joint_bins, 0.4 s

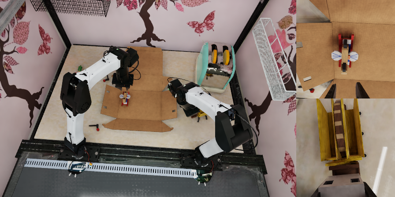R joints 30 86 56 -64 29 101, 240 -263 90, 20 -45 -87, -94 -35 -3, 46. L joints -30 116 105 -81 0 -32, 323 108 126, -2 2 -100, 0 -100 -2, 27. Camera -184 -35 915, 50 1 -87, 6 -100 2

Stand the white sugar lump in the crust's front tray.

126 128 121 136 128 126 122 128 128 128 128 128 128 74
